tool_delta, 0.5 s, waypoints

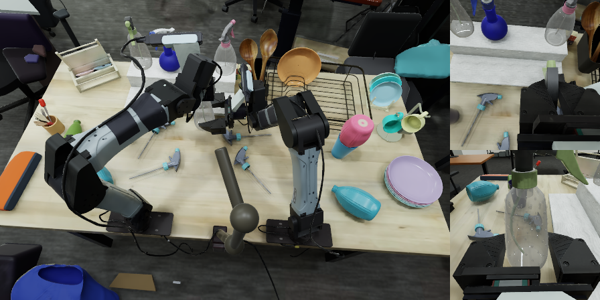R -71 736 558, -99 11 -3, -3 0 100, 70. L -69 591 574, 5 56 83, 100 -5 -2, 16. Camera 849, 1 87 49, 100 -1 0

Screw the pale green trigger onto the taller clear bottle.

R527501499502504489460 L471514503476492519484
